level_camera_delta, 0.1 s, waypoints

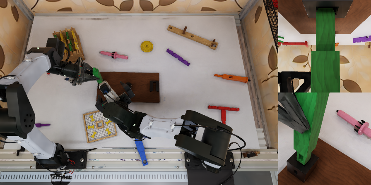R -119 750 269, -40 39 83, 84 -19 50, 103. L -177 725 324, 86 52 -1, 2 0 100, 20. Camera 856, 0 94 33, 100 0 0

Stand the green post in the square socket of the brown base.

R500500500 L500506501500500499480
